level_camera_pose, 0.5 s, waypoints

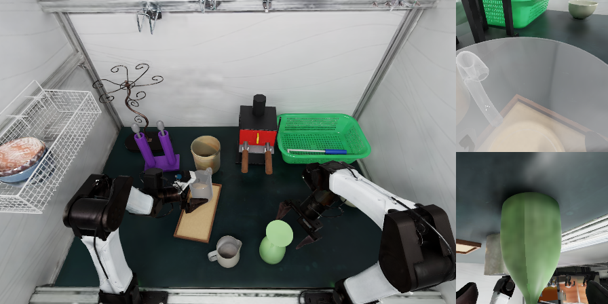R 179 684 259, -55 76 -34, 54 1 -84, 94. L -109 739 439, 91 27 31, 32 0 -95, 93. Camera 792, -1 76 65, 100 1 0
R545671315445576466554501416094 L473685360591527531532500405093

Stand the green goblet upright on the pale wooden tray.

R537679314449576459565502424094 L462680356592526530531500405094
